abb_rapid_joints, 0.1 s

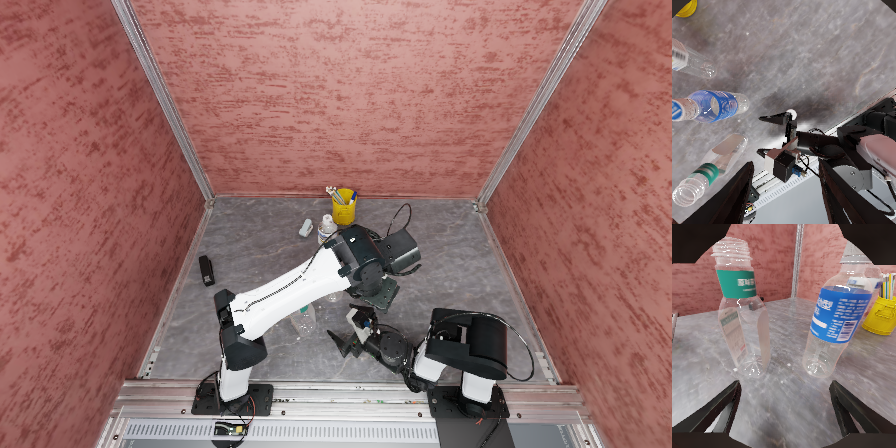R joints 69 107 13 83 19 2, 186 24 82, 63 76 -17, 77 -64 4, 90. L joints -64 109 125 -91 -7 -32, 181 -39 258, 21 -18 -96, -54 -84 4, 64. Camera -118 51 875, 64 -1 -77, 1 -100 2
T_ROB_R: MoveAbsJ [68.8,106.7,13.2,83.2,18.9,1.8], vmax, fine, tool0;
T_ROB_R: g_MoveTo 90.4;
T_ROB_L: MoveAbsJ [-63.9,109.1,125.4,-91.0,-6.8,-32.2], vmax, fine, tool0;
T_ROB_L: g_MoveTo 64.0;

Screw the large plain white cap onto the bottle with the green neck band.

T_ROB_R: MoveAbsJ [76.4,106.5,14.4,83.5,30.6,3.5], vmax, fine, tool0;
T_ROB_R: g_MoveTo 90.8;
T_ROB_L: MoveAbsJ [-64.2,113.5,122.4,-88.1,-5.8,-32.7], vmax, fine, tool0;
T_ROB_L: g_MoveTo 64.2;
